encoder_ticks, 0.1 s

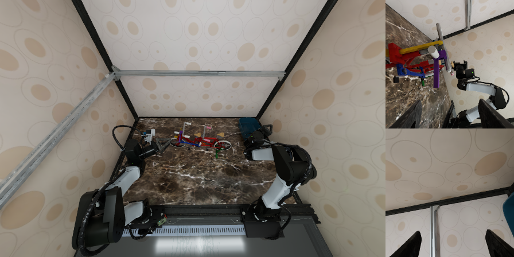R joints 3 106 42 73 55 97, 429 -424 216, 60 -80 8, 25 9 -97, 81. L joints 7 73 27 39 65 -62, 317 191 232, 53 -85 -5, -28 -23 93, 69. Camera -55 63 793, 65 -1 -76, -1 -100 1
2081,3256,2527,2878,2678,3154,81,2128,2876,2354,2488,2790,1340,69

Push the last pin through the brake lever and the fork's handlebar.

2081,3256,2527,2878,2678,3154,93,2187,2820,2360,2343,2857,1400,93
